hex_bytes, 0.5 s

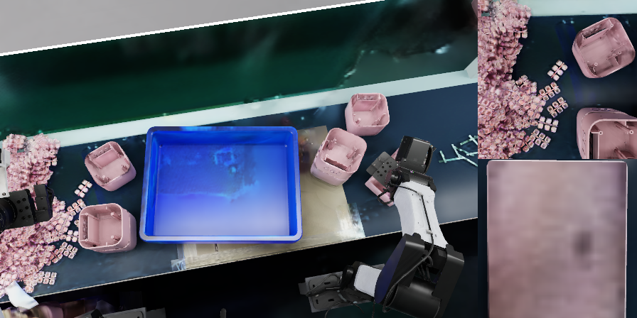R 414 1006 277, 29 91 28, 70 -1 -71, 95. L -417 750 168, -6 88 47, 99 -1 15, 95. Camera 1051, 0 95 31, 100 0 0

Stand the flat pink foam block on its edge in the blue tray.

7AF80389A800808803000800800800800800800000
